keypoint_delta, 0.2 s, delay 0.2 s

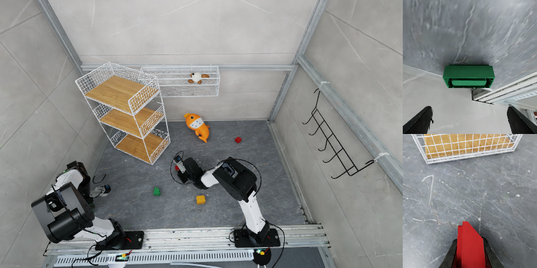R -122 890 482, -60 59 54, 66 -1 75, 23. L -556 837 265, -35 90 -25, 56 -1 -83, 88. Camera 904, 0 76 65, 100 0 0

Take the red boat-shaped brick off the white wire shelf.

R498501507512489527482490491
